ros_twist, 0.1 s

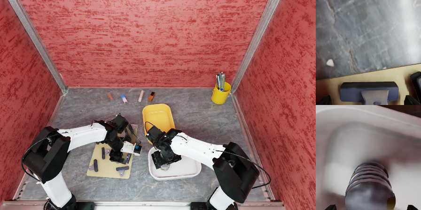R 198 -101 71, 8 2 -100, 36 -93 1, 66. L 246 92 30, -8 -30 -95, -97 23 0, 74. Camera -128 -62 888, 63 0 -77, 0 -100 0

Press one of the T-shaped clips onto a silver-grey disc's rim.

right_twist: {linear: {x: -0.001, y: -0.004, z: -0.001}, angular: {x: 0.00, y: 0.00, z: 0.00}}
right_gripper: {position: 0.066}
left_twist: {linear: {x: -0.002, y: 0.000, z: -0.018}, angular: {x: 0.00, y: 0.00, z: 0.00}}
left_gripper: {position: 0.075}
